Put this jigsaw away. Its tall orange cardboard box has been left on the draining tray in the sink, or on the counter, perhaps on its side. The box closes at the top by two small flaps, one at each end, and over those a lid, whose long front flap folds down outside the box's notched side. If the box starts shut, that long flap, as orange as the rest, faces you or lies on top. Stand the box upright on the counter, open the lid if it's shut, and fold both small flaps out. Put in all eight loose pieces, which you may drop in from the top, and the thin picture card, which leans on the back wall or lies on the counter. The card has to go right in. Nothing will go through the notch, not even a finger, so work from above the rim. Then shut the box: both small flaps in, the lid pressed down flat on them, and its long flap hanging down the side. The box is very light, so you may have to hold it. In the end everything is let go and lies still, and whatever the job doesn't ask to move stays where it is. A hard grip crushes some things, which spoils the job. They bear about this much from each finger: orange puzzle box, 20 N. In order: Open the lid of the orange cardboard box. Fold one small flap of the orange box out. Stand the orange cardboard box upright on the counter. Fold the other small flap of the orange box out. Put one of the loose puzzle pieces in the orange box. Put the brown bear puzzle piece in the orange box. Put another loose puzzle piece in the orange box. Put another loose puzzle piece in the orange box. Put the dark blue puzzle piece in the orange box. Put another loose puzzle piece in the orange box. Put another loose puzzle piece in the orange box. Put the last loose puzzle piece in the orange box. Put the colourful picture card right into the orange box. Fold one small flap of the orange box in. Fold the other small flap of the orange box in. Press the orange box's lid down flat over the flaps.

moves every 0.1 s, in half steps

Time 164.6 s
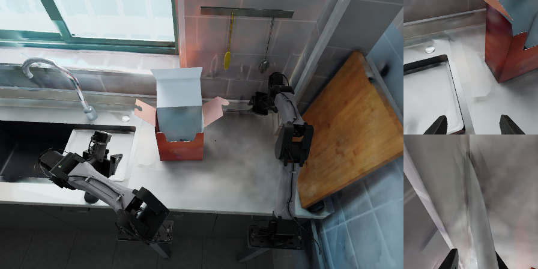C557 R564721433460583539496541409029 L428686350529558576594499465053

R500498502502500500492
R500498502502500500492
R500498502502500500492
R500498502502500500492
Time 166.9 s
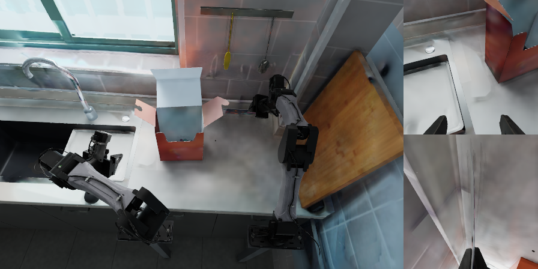C557 R562717423458582539497541409003 L428686350529558576594499465053

R477464430505498487500
R486466461510496475500
R490452481522486454500
R493444473526476437500
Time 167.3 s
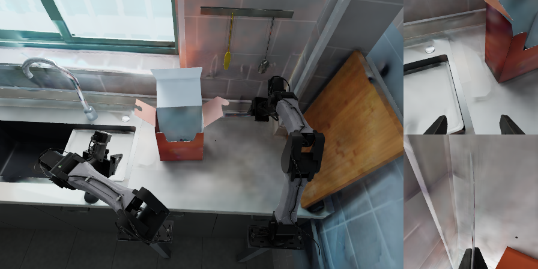C557 R559710415465584541505546411003 L428686350529558576594499465053

R498414460533470426500
R504384455539468422500
R511370447539470424500
R514372438535472424500
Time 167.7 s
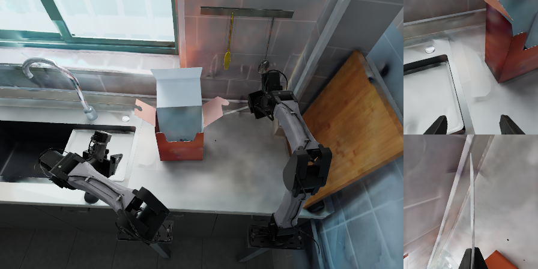C557 R557688409483580558536559428003 L428686350529558576594499465053

R515382432531474429500
R515388428528476433500
R515390424526476437500
R514388422528478439500
